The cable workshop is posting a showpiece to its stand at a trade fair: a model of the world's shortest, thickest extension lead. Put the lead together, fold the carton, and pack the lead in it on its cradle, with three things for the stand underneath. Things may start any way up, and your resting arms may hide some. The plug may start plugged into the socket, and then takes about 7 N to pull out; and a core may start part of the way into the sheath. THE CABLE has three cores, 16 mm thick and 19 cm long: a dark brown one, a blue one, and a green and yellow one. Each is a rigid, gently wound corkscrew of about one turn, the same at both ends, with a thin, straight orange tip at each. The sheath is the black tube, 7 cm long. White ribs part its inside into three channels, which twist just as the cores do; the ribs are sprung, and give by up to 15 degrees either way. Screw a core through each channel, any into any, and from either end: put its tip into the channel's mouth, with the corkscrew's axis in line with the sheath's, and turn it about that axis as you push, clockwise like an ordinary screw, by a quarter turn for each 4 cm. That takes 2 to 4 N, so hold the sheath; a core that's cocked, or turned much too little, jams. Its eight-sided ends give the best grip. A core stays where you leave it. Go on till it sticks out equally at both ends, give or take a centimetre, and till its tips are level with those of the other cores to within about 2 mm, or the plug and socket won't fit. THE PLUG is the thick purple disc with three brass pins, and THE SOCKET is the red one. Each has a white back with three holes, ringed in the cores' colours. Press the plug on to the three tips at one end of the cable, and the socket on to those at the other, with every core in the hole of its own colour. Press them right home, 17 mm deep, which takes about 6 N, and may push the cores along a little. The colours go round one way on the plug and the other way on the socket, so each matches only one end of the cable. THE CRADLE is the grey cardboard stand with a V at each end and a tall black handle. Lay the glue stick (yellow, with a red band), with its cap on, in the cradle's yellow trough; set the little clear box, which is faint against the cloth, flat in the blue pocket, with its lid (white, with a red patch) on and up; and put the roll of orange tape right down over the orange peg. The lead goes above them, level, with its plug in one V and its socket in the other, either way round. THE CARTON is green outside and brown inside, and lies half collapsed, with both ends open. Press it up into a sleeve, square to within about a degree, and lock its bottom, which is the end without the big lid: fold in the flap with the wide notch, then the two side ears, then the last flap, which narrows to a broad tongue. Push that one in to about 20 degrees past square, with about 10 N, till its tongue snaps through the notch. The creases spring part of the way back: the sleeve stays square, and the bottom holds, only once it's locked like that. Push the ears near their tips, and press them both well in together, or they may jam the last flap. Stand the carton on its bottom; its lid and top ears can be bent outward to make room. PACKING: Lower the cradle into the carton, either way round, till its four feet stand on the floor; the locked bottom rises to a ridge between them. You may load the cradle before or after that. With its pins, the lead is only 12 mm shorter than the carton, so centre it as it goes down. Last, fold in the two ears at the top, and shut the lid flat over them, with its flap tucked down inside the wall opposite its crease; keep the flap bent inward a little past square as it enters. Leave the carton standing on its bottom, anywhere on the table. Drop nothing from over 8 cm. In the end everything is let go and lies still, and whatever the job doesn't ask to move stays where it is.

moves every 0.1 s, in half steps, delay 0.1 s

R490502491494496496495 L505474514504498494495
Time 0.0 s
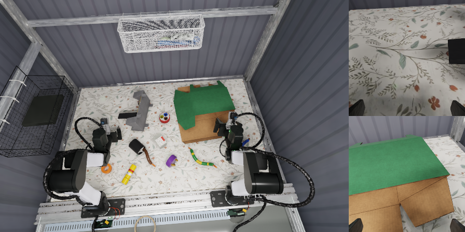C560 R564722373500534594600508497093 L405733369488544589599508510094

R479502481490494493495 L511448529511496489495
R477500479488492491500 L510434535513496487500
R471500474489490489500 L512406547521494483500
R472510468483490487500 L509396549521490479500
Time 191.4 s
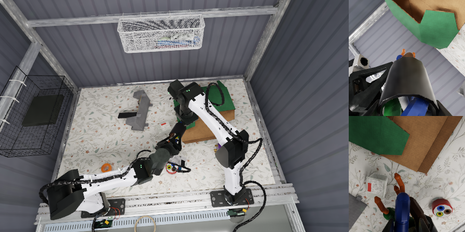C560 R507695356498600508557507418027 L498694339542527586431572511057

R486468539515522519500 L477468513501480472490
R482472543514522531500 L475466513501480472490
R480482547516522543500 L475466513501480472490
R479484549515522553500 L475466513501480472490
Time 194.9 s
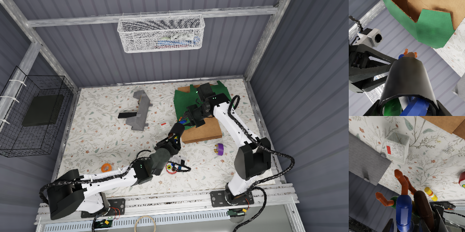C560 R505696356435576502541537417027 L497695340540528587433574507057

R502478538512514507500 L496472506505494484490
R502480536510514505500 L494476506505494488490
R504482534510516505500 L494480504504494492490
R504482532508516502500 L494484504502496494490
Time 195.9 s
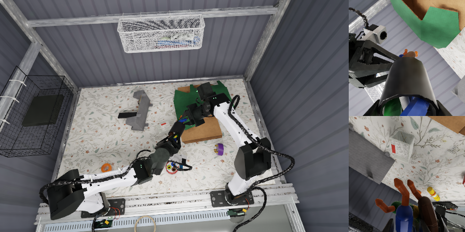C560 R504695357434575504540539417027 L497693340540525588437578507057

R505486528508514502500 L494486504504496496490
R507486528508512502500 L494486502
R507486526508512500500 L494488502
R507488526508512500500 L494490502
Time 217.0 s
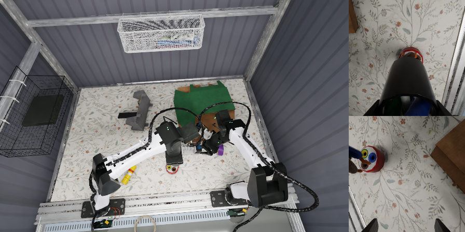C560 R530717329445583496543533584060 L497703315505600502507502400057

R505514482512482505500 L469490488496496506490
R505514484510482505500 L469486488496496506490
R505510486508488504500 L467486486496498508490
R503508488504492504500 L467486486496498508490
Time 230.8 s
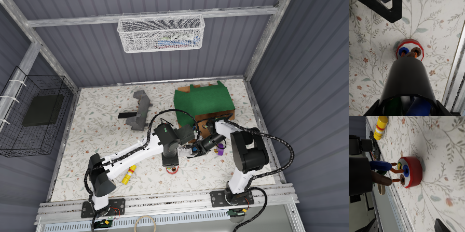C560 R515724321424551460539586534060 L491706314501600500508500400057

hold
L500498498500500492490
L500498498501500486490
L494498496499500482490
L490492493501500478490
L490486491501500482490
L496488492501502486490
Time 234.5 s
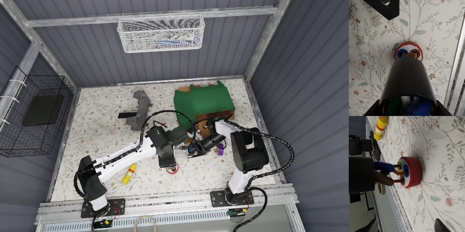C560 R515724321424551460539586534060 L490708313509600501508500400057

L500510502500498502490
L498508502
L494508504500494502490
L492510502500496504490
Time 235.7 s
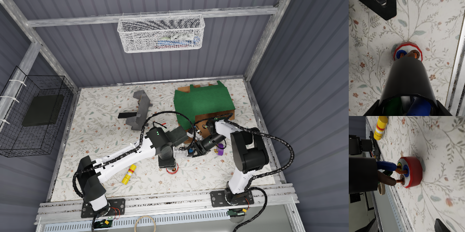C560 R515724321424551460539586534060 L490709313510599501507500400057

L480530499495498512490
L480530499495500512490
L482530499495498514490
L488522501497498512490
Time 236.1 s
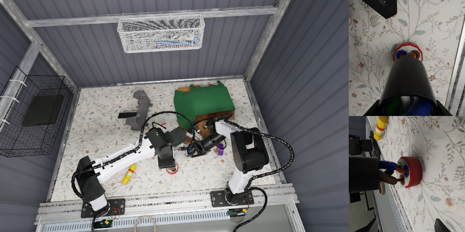C560 R515724321424551460539586534060 L489710313511599500507500400057

L490516501498498508490
L490516501498498508490
L490516501497498510490
L488516501497498510490
L488516501497498510490
L488516501497498510490
L488516501497498510490
L490516501497498510490
L490516501498498508490
L492516502498498508490
L492516502498498508490
L492516502498498508490
L492516502498498508490
L492516502498498508490
L492516502498500508490
L492514502498500508490
L492514502498500508490
L494514502498498506490
L494514500498500506490
L494514500498500506490
L494514500498500506490
L494514500498500506490
L494514500498500506490
L494514500498500506490
L494514500498500506490
L494514500498500506490
L494512500498500506490
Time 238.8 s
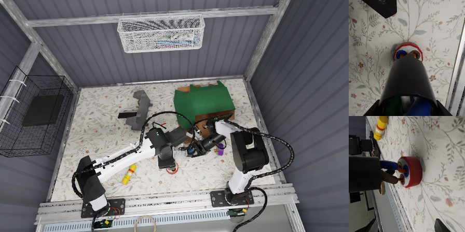C560 R515724321424551460539586534060 L489711313510600500507499400057

L494506500
L494502500
L494502500
L494502500
L494502500
L494500500
L494502500
L494502500
L494502500
L494500500
L494500500
L498500500500500502537
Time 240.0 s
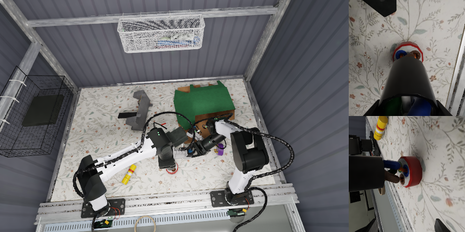C560 R515724321424551460539586534060 L489712313509600499507499400057

L500498500500500500537
L504498500500500502531
L516492501
L524492501502502498500
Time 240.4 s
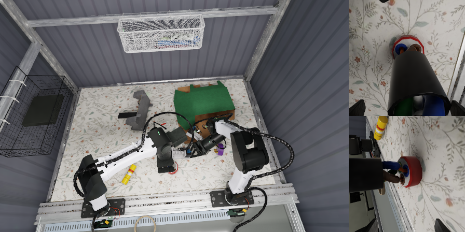C560 R515724321424551460539586534060 L486713312503600498508497400093

L534490504504502496500
L540488506506502496500
L540490506506500496500
L540492504506500496500
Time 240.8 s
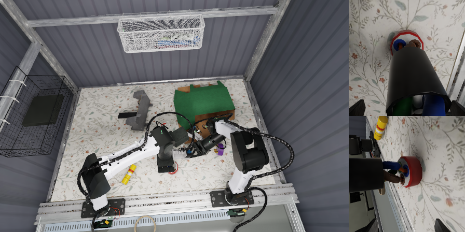C560 R515724321424551460539586534060 L486713313498600497508497400093

L538494504506500494500
L532502504504500494500
L530510504502500494500
L526522503502498496500
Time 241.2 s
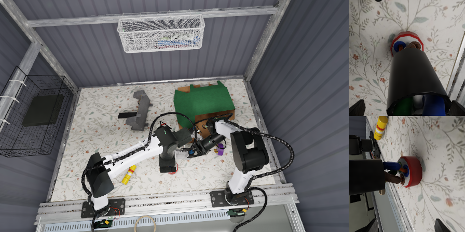C560 R515724321424551460539586534060 L487713312496600497507497400093

L524532503500498498500
L524542503500500500500
L522550501498500502500
L524552501
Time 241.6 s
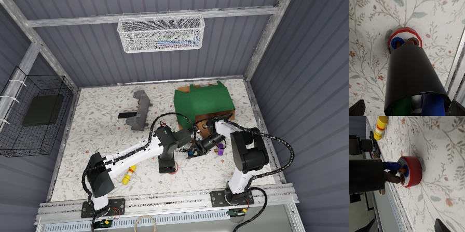C560 R515724321424551460539586534060 L485713311493600495508495400093

L528552505500500500500
L536550510
L541548514504500494500
L551536519509500486500
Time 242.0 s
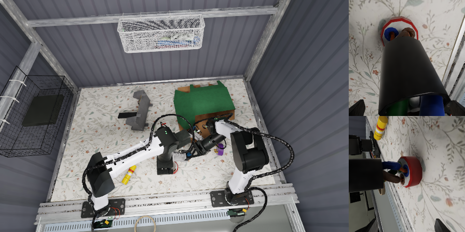C560 R515724321424551460539586534060 L483714310488599492508493401093

L557522521511500481500
L561512525513500477500
L565500527515500473500
L565496527515500473500
L565490527515500473500
L563492525515500473500
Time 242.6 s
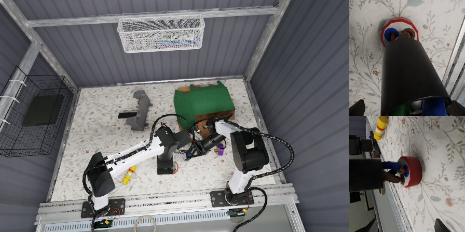C560 R515724321424551460539586534060 L484714310490599493508494401093

L557492521513500475500
L553492519513500479500
L551492517511500479500
L549492517511500479500
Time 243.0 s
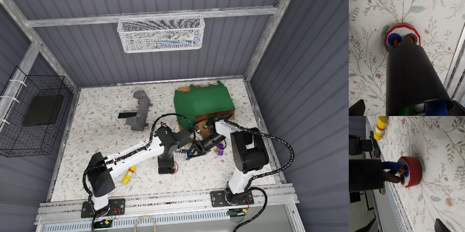C560 R515724321424551460539586534060 L485714311491599494508495400093

L549492517511500479500
L549492517511500479500
L549492517511500479500
L549492517511500479500
L547492516511500481500
L545494514511500481500
L543494514509500482500
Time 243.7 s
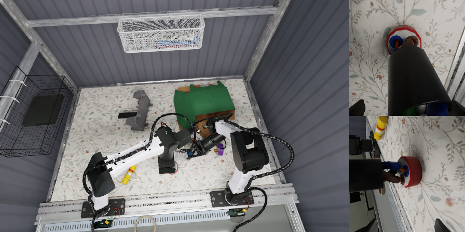C560 R515724321424551460539586534060 L486714312493600495508495400093

L541494512509500482500
L541494514509500482500
L541494512509500482500
L541494512509500482500
L539494514509500482500
L539494514509500482500
L539494512509500482500
L539494512509500482500
L539494512509500482500
L539494512509500482500
L500500500500500500500
L500500500
hold
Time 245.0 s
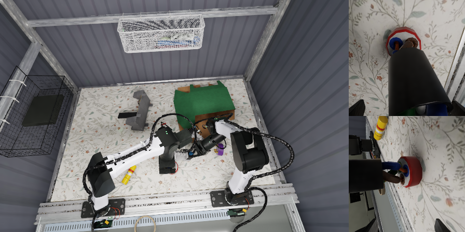C560 R515724321424551460539586534060 L486714311493600495507496400093

L504500500
L504500500
L502500500
L500500500500500500500
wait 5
L504492500504500496500
L506486500509500490500
L508484498515500485500
L506482496521498479500
L514482497523498473500
L520482499526498469500
L526482501526498467500
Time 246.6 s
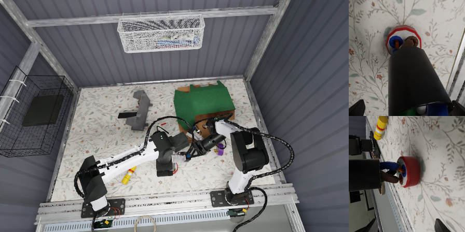C560 R515724321424551460539586534060 L484714309499600503507503400093

L528482501526498465500
L532486504522498467500
L532490506520498471500
L531494512515498479500
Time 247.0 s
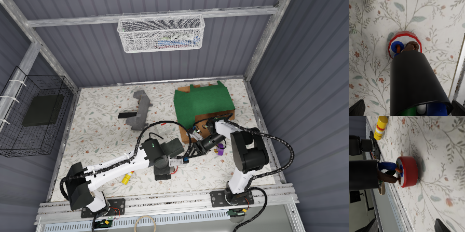C560 R515724321424551460539586534060 L484713308509599511508510401093

L529498512511498483500
L527498513509498486500
L523500511507498488500
L520502507505498490500
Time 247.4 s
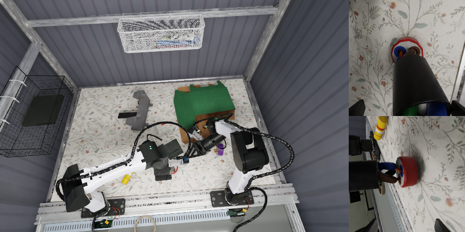C560 R515724321424551460539586534060 L485713308512598514508513401093

L518504505500500492500
L518504505500500492500
L520504505502500492500
L520504503502500492500
L520504503502500492500
L518504505502500492500
L518504505502500492500
L518504505502500492500
L518504505502500492500
L518504505502500492500
L518504505502500492500
L520504505502500492500
L520504505502500492500
L518504505502500492500
L518504505502500492500
L518504505502500492500
L518504505502500492500
L518504505502500492500
L518504505502500492500
L518504505502500492500
L520504505502500492500
L520504505502500492500
L518504505502500492500
L518504505502500492500
L518504505502500492460
L518504505502500492460
L518504505502500492460
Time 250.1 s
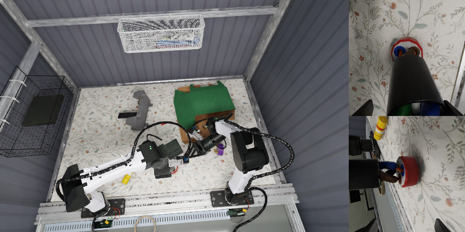C560 R515724321424551460539586534060 L486712308513598513508512401058

L518506507502500494460
L518506507502500494460
L518506507502500494460
L518504507502500494490
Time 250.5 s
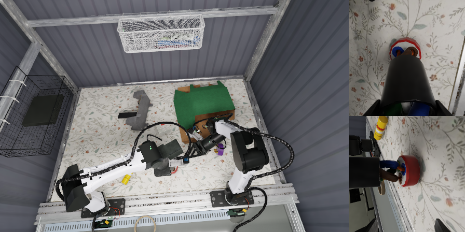C560 R515724321424551460539586534060 L486713308513598513509512401058

L518504507502500494490
L518504507502500494490
L518504507502500494490
L518504507502500494490
L518504507502500494490
L516504507502498494490
L516506507502498494490
L516504507502498494490
L516504507502500494490
L516504507502500494490
L516504507502500494490
L516504507502500494490
L510504505498500500490
L504502502496500508490
L508502504489502513490
L512502507485502517490
L514502509483502519490
L512502509483502519490
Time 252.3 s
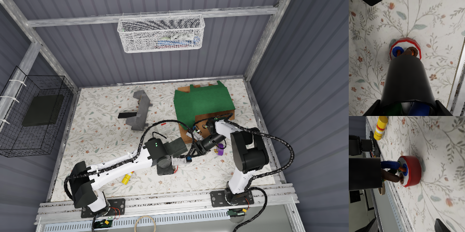C560 R515724321424551460539586534060 L488713309505599509508509401058

L509504511483504519490
L511504511481504519490
L511506511481504519490
L511510511481502517490
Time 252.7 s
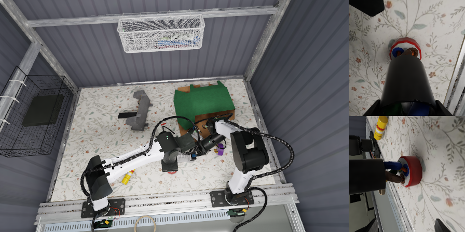C560 R515724321424551460539586534060 L491713311495600502507502400058

L510512509483502515490
L510514509485502513490
L508518506487502511490
L508522506489502509490
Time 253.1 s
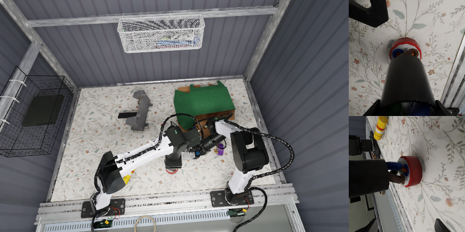C560 R515724321424551460539586534060 L493713313488599496506497400058

L506526506490502507490
L506530504492500506490
L504532504492500504490
L504534502494500504490
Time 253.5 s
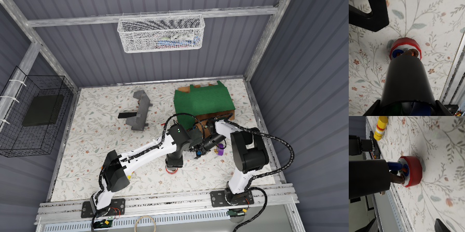C560 R515724321424551460539586534060 L493713313487599495505496400058

L502534502494500504490
L500534500494500502490
L500534500494500502490
L500534500494500504490
L500524500494500502490
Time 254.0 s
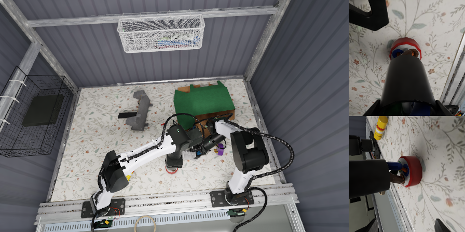C560 R515724321424551460539586534060 L493713313487599496505496400058

L498516500
L498508500496500500490
L498500500
L496498500
L496496500498500498490
L496496500
L496496500
L496496500
L496496500
L496496500
L496496500
L496496500
L496496500
L496496500
L496496500
L496496500
L496496500
L496496500
L496496500498500498531
L496496500498500498531
L496496500498500498527
